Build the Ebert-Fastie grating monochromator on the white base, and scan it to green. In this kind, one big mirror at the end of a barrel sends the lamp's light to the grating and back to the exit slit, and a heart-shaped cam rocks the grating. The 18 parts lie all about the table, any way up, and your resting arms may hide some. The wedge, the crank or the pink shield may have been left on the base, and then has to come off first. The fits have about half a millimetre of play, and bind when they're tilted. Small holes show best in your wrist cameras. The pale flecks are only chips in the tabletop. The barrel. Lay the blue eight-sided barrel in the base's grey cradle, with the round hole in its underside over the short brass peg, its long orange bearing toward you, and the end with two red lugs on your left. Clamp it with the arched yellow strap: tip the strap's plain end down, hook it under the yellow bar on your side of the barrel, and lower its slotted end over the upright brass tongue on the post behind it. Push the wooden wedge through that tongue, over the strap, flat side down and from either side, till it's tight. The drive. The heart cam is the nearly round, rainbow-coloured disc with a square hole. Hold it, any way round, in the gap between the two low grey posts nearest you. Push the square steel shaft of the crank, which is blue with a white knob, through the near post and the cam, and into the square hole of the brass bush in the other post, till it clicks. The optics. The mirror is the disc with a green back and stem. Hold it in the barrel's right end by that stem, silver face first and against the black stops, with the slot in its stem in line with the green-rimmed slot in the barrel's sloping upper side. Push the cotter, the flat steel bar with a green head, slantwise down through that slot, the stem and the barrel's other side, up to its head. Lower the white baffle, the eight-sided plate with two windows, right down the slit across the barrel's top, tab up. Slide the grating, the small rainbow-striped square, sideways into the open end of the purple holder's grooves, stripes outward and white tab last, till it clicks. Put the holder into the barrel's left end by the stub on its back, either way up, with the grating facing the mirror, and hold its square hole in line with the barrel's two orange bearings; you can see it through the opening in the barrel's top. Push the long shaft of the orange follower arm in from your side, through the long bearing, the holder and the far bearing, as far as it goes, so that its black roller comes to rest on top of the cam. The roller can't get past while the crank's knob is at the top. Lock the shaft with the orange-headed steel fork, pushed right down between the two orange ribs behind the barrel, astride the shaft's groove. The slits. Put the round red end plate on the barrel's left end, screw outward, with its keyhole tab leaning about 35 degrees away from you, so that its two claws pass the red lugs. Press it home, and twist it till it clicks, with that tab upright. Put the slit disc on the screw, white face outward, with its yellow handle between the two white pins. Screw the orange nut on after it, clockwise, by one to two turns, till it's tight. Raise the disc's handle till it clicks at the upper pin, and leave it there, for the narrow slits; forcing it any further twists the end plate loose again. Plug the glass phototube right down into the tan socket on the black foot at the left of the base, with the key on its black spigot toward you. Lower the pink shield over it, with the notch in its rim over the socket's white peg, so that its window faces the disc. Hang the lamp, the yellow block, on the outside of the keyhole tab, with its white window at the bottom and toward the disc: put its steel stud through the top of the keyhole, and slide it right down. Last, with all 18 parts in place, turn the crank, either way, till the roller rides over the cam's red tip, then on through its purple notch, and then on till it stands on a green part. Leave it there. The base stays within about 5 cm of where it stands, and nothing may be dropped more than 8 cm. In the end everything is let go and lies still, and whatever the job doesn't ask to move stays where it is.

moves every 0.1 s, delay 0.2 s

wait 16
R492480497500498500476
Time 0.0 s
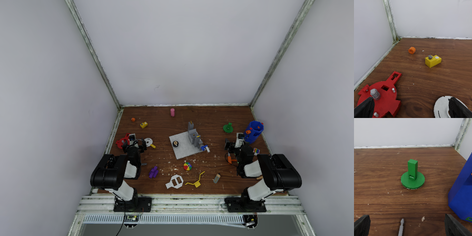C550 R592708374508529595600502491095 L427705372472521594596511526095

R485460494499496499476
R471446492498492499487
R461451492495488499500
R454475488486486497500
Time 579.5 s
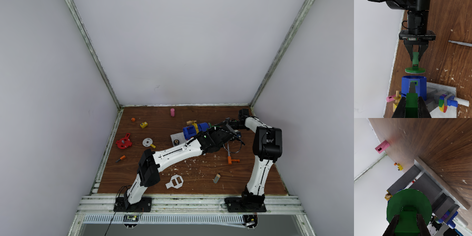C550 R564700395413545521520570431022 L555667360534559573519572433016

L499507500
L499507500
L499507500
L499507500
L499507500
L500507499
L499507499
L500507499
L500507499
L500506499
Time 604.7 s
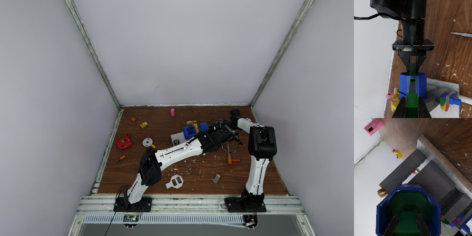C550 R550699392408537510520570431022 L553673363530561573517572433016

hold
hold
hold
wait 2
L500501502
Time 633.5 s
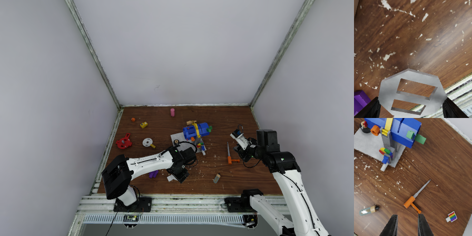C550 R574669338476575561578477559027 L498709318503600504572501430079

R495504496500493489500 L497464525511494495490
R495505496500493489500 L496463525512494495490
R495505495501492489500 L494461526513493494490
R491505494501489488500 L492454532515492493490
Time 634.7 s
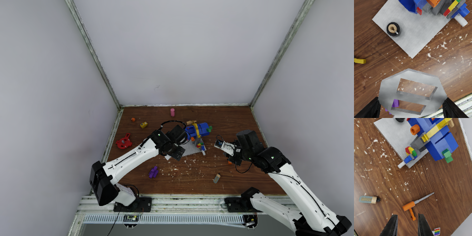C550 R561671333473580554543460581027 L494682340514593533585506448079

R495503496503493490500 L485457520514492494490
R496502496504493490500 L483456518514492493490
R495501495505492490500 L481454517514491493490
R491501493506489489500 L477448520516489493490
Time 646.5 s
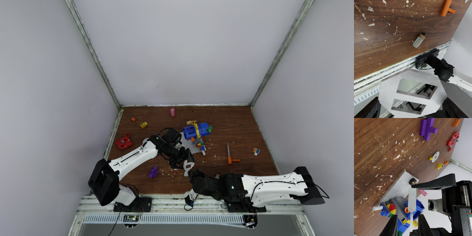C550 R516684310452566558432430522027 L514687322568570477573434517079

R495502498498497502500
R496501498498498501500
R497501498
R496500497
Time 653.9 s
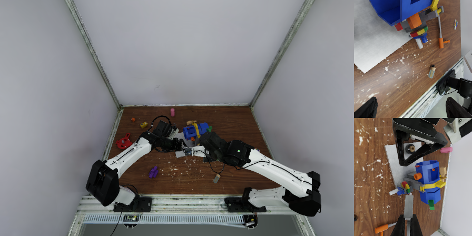C550 R529666337472576559502439579009 L504688346566574513574438473087

R499492523491520516492 L501507546532499504500
R499492525491520516492 L502506546532498504500
R499492525492519516492 L504510544531497504500
R498491527492519517492 L506513542529497503500
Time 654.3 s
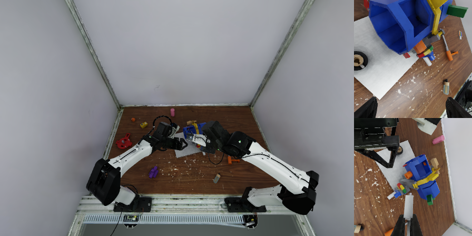C550 R531660345473575561528446579009 L505692356565570531575449457087

R499491528492519517492 L505507534523497502500
R498491529493519518492 L505500524517498501500
R499492530493519518492 L504492515512499500500
R499492531494518519492 L503493511509499500500
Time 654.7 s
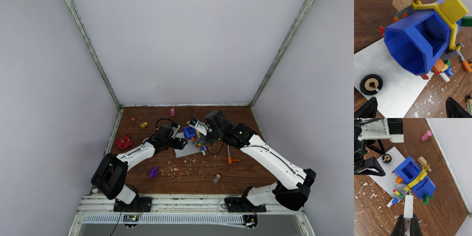C550 R532655354473573563553457573009 L505698365561565545578461450087

R499491533495518520492 L502496507506499500500
R498490535495518520492 L502498506505499500500
R498490537496518521492 L501498505505499500500
R498491539497518521492 L501499505505499501500
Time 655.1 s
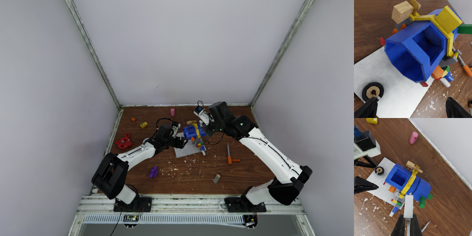C550 R534650364473571565573471562009 L506696367562562548577463449087

R500495540496518522492 L501500504504499501500
R500496541496517522492 L501500504504500501500
R501502543496517522492 L501500504504500501500
R501509543495517521492 L501500504504499501500
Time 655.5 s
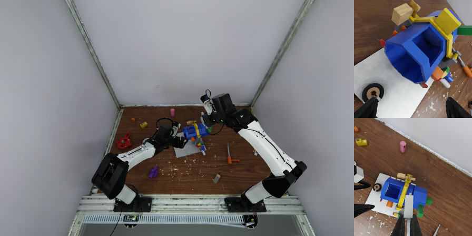C550 R536647375474568568588488546009 L506696367562561549577463448087

R500521533494514516492 L500500504504499501500
R497526524493510511492 L500500504504499501500
R496528516494506507492 L501500504504499500500
R496529512494503505492 L501500504504499500500
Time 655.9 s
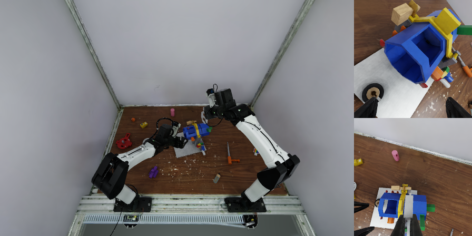C550 R539649385475568569595505530009 L506696367562561549577463448087

R497531510495502503492 L501500504504499501500
R496529509497501502492 L500500504503499501500
R495526507 L500500504503499501500
R495521506 L500500504503499501500
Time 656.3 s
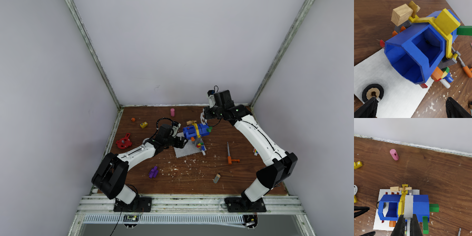C550 R539654387475570567596511525009 L506696367562561549577463448087

R495516506 L500500504503499501500
R496513505 L500500504503499501500
R496513505 L501500503503500500500
R497510504 L501500502
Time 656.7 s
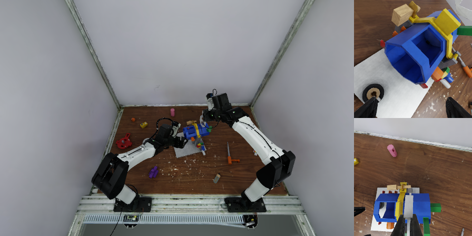C550 R539660387475571566596511525009 L506696368562561550578464448087

R497506503 L501501501
R497503503 L500503500
R497503502 L500503500
R498503501 L500503500
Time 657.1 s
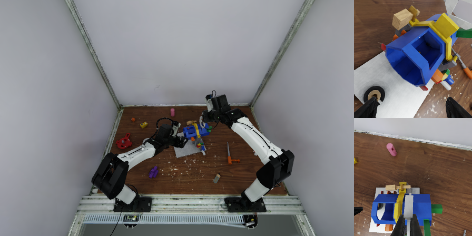C550 R539662388475571566596511525009 L506695368562560551578465448087

R498504501 L500503500
R498504501 L500503500
R498503501 L500503500
R498504501 L500503500
R498504501 L500503500
R498504501 L500503500
R498504501 L500502500
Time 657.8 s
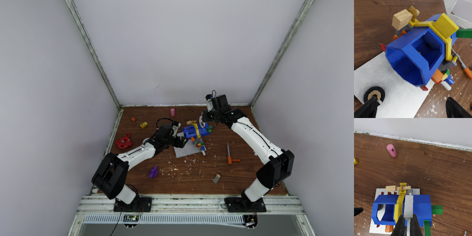C550 R538662388475571566596511525009 L506695368562560551577465447087

R498504501
R499502500
R499499501
R499498500
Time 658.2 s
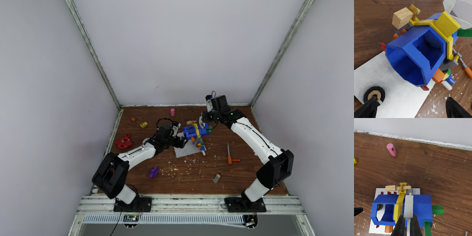C550 R538663388475571566596511525009 L506696368562560551577465447087

R500498500
hold
hold
R501499498504500501492
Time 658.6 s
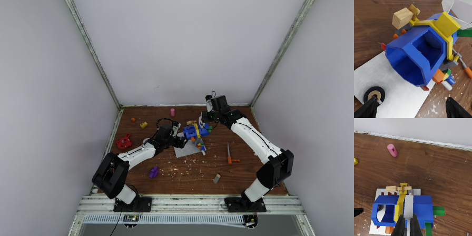C550 R538663388474570566596512525009 L506696368562560551577465447087

R502499495508501502492
R502497494512502503492
R501492496515502504492
R501490499517503504492
R499490501518503504492
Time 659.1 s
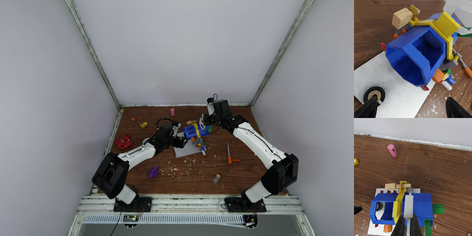C550 R540665386473566570596513525009 L506696368562560551577465447087

R498491502517502504492
R498491503515503504492
R498493505512502502492
R497495505508502501492
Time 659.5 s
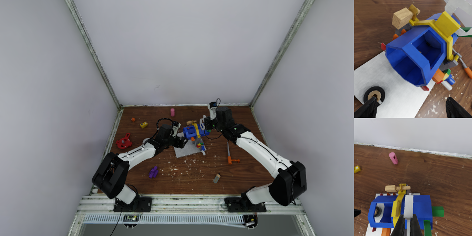C550 R540666383472556578596513525009 L506696368562560551577465447087

R498496505506501500492
R498497504504501500492
R498498502
R499498502
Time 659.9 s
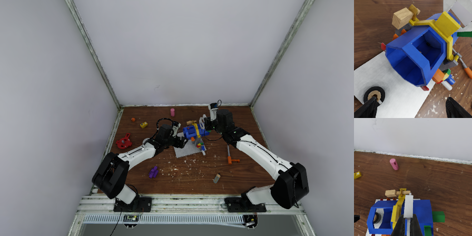C550 R540665384471550582596514525009 L506696368562560551577465447087

R499499501
hold
R499502501
R499504501
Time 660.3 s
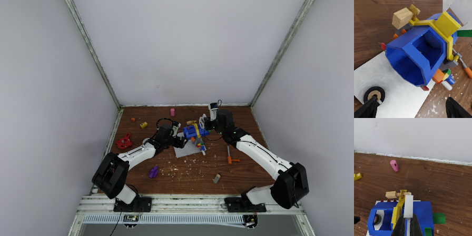C550 R540665384471549582596514526009 L506696368562560551577465447087

R499505501
R499505501
R498503501
R498502501
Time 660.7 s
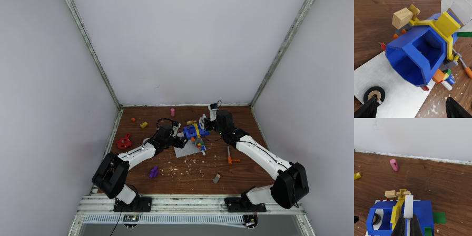C550 R540666384471549582596514525009 L506696368562560551577465447087

R498501501
R498502501
R499501501
R500501501
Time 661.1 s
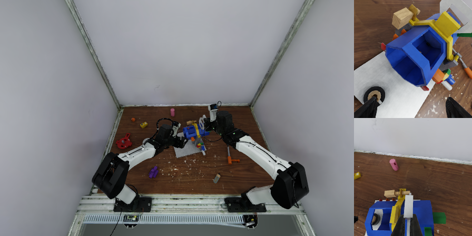C550 R540667384471549582596514525009 L506696368562560551577465447087

R502501501
R503501502
R503501502
R504501502
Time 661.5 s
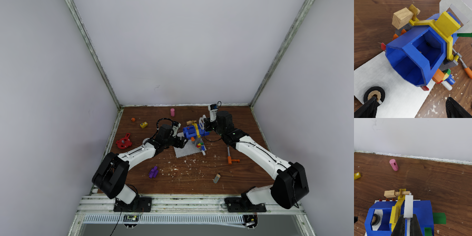C550 R540667384471548583596514525009 L506696368562560551577465447087

R503502501
R503502501
R502503501
R501503501
R500503501
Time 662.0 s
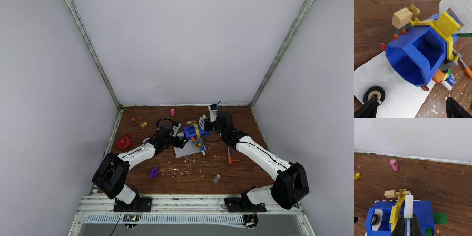C550 R540667384471548583596514526009 L506696368562560551577465447087

R499503501
R499504500
R499504501
R500505501
R500505501
R500505501
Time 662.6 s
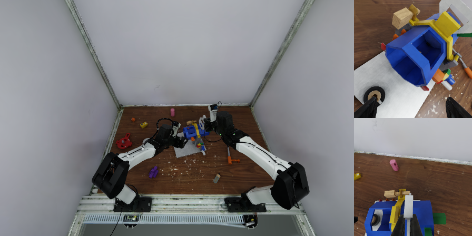C550 R540667384471548583596514526009 L506696368562560551577465447087

R500505501
R500505501
R500505501
R500505501
R500505501
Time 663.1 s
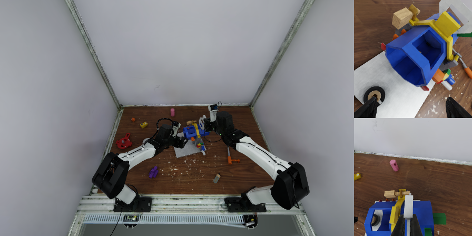C550 R540667384471547583596514526009 L506696368562560551577465447087

R500505501
R500504501
R501504501
R501504501
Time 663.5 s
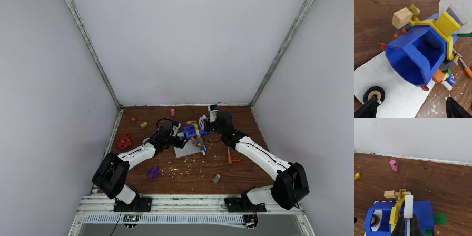C550 R540667384471547583596513526009 L506696368562560551577465447087

R501504501
R501504501
R501504501
R501504501
R501504501
R501504501
R501503501
R501503500
R501503500
R501503500
R501503500
R501502500
R501502500
R501502500
R501502500
R501502500
R497502499500500495492
R493502497502500490492
R491503497503500487492
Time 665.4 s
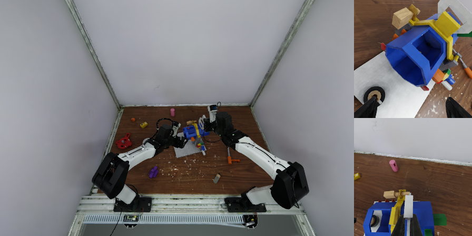C550 R540668385471547584596513526009 L506696368562560551577465447087

R491503496503500487492
R495503497502500491492
R498500499503500496492
R499498501504500500492
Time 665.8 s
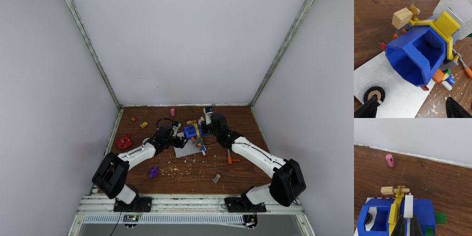C550 R537672384477550584597501526009 L506696368562560551577465447087

R499501501504500501492
R500504501503500501492
R499504501503500501492
R500504502503500502492
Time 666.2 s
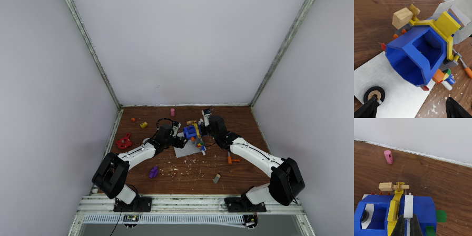C550 R537675383479550584597498526009 L506696368562560551577465447087

R500507501503500501492
R500510500
R500512500
R500513499
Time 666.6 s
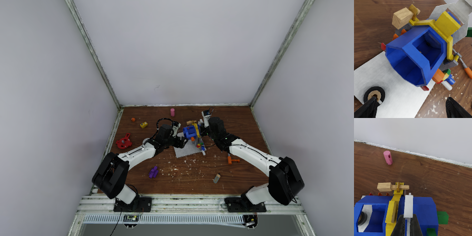C550 R537677384479548585597498526009 L506696368562560551577465447087

R501511499
R501509499
R501508499
R501507499
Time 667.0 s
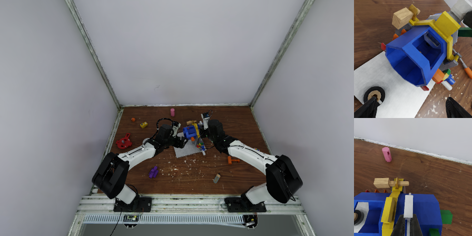C550 R537682384479548585597497526009 L506696368562560551577465447087

R501507499
R501507499
R501507499
R501504499
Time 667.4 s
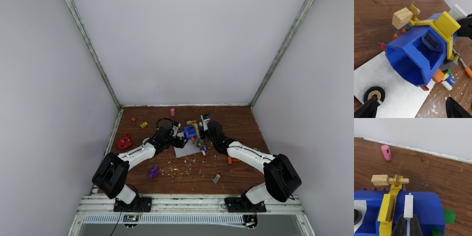C550 R537685384479548585597497526009 L506696368562560551577465447087

hold
hold
hold
hold
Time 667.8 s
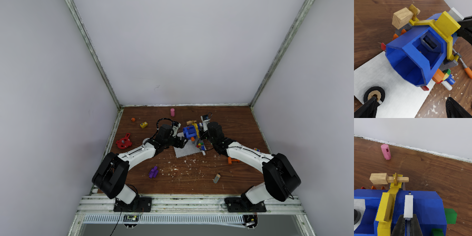C550 R537686384479548585597497526009 L506696368562560551577465447087

hold
hold
hold
hold
hold
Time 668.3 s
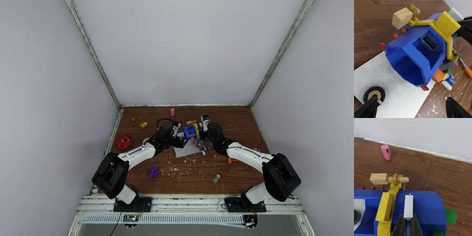C550 R537686384478547586597497526009 L506696368562560551577465447087

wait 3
R500501499499500501514
R500501499499500501510
R500501499499500500508
R497494502
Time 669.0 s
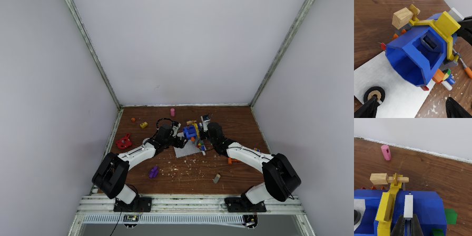C550 R537687383479548585597497526015 L506696368562560551577465447087

R496488504503500503500
R496487505504500503500
R497487505504500503500
R497488505504500503500
R497487505504500503500
R496488505504500503500
R496487505504500503500
R496488505504500503500
R496487505504500503500
R496487505504500503500
R497487505504500503500
R497487505504500503500
R497487505504500503500
R496488505504500503500
R496488505504500503500
R498479500504500503500 L491496499496496501460
R499471495504500503500 L482493498491492501460
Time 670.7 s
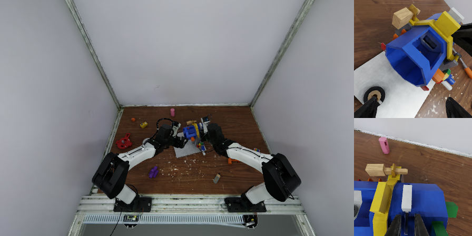C550 R538689382480551584597496526019 L506696368562560551577465447087

R501463491504500503500 L475493497487487500468
R501456489504500504500 L472487499486484499488
R510453490503501503500 L472487499485483498494
R519453491502501501500 L473491498485484498500
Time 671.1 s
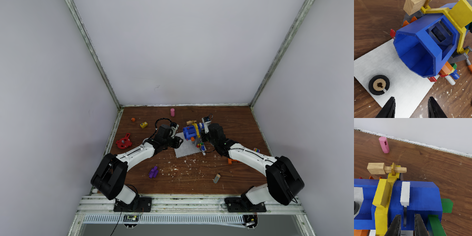C550 R539687380480552583597496526019 L502698366557567548581462456040

R521458493 L478494497487486499500
R529466495500501499500 L479495495487487499500
R533473495498500498500 L481493495488487499500
R536476494497499497500 L479492495489486498500
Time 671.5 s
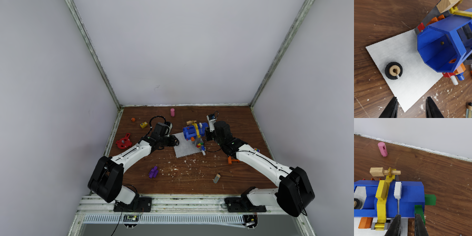C550 R545677376482552584597495523019 L494698365550574545587458474037

R536475490498498498500 L479492494489485498500
R534475487498497498500 L479492493488485498500
R533476485498496499500 L479492493488485499500
R532477483498496499500 L479492492488485499500
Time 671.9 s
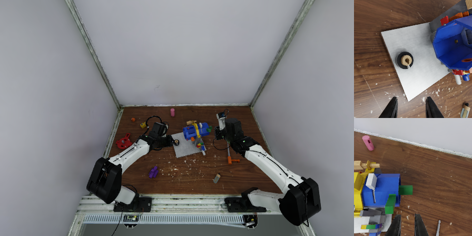C550 R560675374489558581598492519019 L489699363544580541589456491037

R531479480498496500500 L479493490489485499500
R529480478498496500500 L479493489489485499500
R526480474498496500500 L479493489488485499500
R524480472499496501500 L480493488488485499500
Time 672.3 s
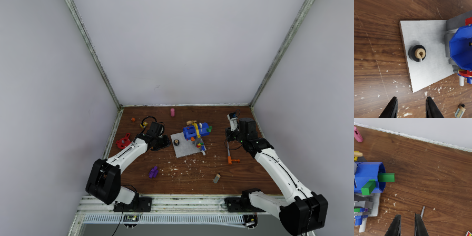C550 R574672369492563578598491517019 L483700360539585536589456508037

R523481470499495501500 L480493487488485499500
R520483467499496502500 L481493485488485499500
R517485464499496503500 L481493484488485499500
R513486463499495503500 L482492484488485499500
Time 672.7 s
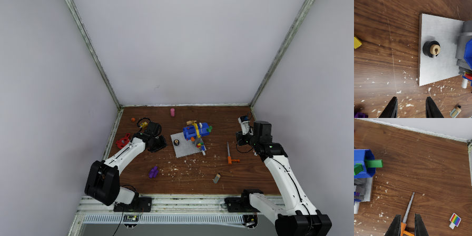C550 R586671359494567574599492515019 L477701357534589530587458526037

R509493462500496504500 L482492482488484500500
R504501461501496505500 L481492481487483500500
R499505466501495506500 L483493481488485500500
R494505479500494505500 L481493478486483500500
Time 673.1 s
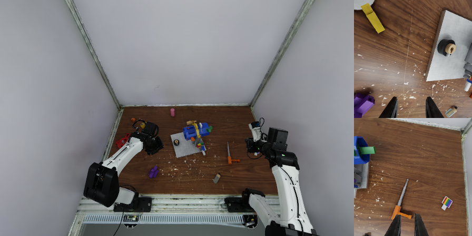C550 R594670348496569573599495511019 L472701352530593523583463542037

R489498492502493503500 L479493474484481500500
R489496500502493502500 L479492470482479500500
R491495501503494502500 L479492467481478500500
R492493502503495502500 L481492465481478501500
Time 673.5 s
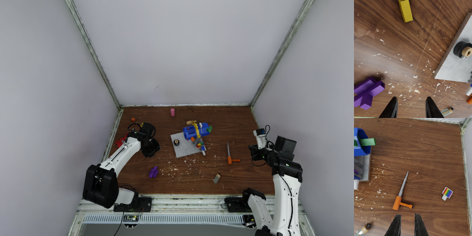C550 R596672340494569572599497510019 L467701347526596514575471559037

R493493502503496501500 L482492464481478501500
R493493502503496501500 L485492463481479500500
R494493502503497501500 L486492463481480500500
R494492503503497501500 L489495463482481500500
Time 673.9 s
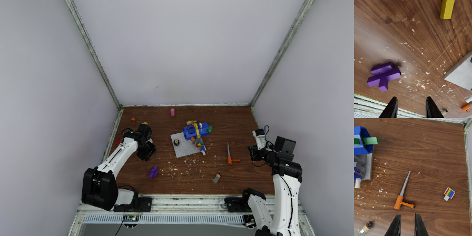C550 R595672340493569572599498512019 L461701339522597504562483577037

R494493503503497501500 L491498464482483500500
R494492502503497501500 L494499469485486500500
R495492502503497501500 L497504475488490500500
R495493502503497501500 L500507480492494500500
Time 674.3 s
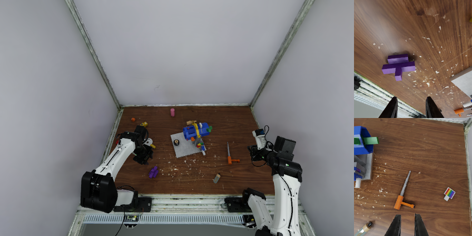C550 R595672340492569572599498512019 L458700333522597495548493587037

R495492503503497501500 L501508484494496500500
R495492503503497501500 L502507488496497500500
R495492503503497501500 L502506492497497499500
R495492503503497501500 L503506493498498499500
